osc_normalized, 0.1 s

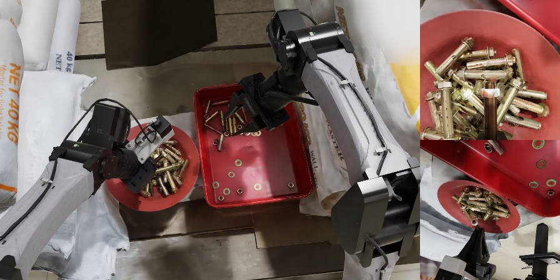R 394 -95 299, -2 59 -81, -85 -43 -29, 35. L 368 91 188, 28 -35 -89, -78 -63 0, 9. Camera 52 -21 934, 44 -3 -90, -10 -99 -2

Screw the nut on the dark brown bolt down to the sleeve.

[0.000, 0.000, 0.000, 0.000, 0.000, 0.000, 0.23, -0.001, 0.000, -0.014, 0.004, 0.004, 0.000, 1.00]
